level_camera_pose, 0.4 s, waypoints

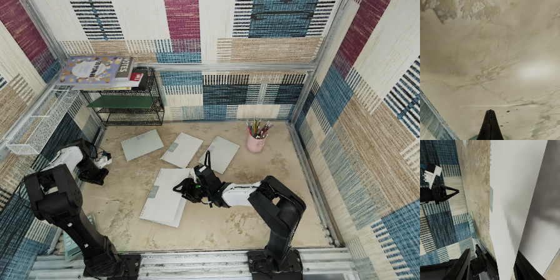R -136 810 370, -85 50 17, 49 87 -10, 50. L -503 840 426, 0 100 -2, 98 -1 -21, 0. Camera 905, 0 78 63, 100 0 0
R466703342415550517549587490050 L374710356500600498598499479000

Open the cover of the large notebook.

R459690345417552518551585488058
